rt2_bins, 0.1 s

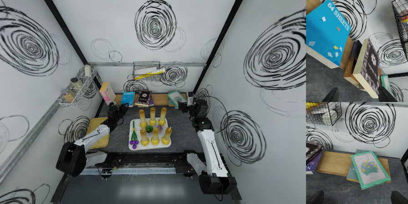R 335 -279 347, 93 17 -33, 18 -98 0, 90. L 385 190 219, 92 -25 -31, 15 -51 85, 53. Camera -110 -40 885, 63 -1 -78, -1 -100 0

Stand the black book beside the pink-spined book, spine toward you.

0 128 128 128 128 128 128 0 125 111 120 107 125 128 107
